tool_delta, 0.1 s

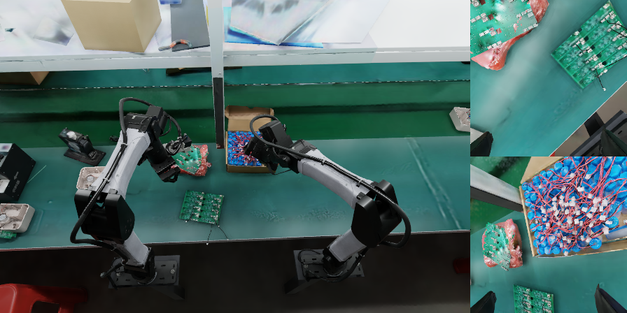R 81 798 523, -37 77 51, 83 53 -20, 83. L -222 790 450, 9 100 2, 62 -4 -78, 92. Camera 985, 1 84 54, 100 -1 0

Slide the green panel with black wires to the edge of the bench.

R546525425497503476499 L530527557486488544500
